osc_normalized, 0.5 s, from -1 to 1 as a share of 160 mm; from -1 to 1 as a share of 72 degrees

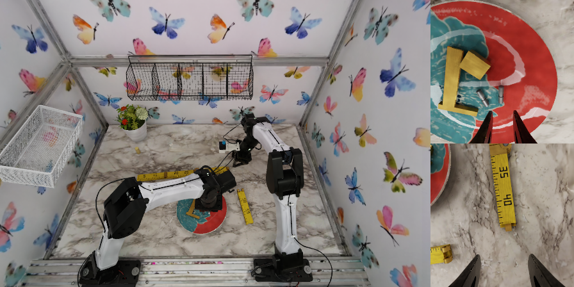R 427 -158 88, -5 40 -91, 100 0 -5, 54. L 217 -45 58, 10 -1 -100, -4 -100 1, 25. Camera -121 -63 884, 63 -1 -77, -1 -100 0

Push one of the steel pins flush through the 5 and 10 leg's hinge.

[0.000, 0.000, 0.000, 0.000, 0.000, 0.000, -0.17, -0.003, 0.001, -0.082, -0.001, -0.004, -0.012, 0.49]
